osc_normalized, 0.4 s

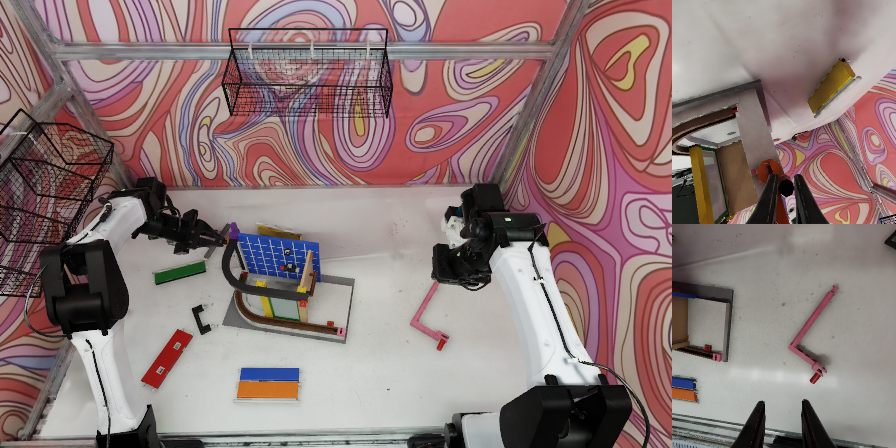R 280 -276 221, 29 18 -94, -1 -98 -20, 23. L 449 227 121, 15 -74 -66, 93 -12 35, 10. Camera -120 -59 872, 64 -1 -77, -1 -100 0

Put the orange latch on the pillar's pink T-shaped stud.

[0.000, 0.000, 0.000, 0.000, 0.000, 0.000, 0.46, -0.009, -0.034, -0.002, 0.000, 0.000, 0.000, 1.00]
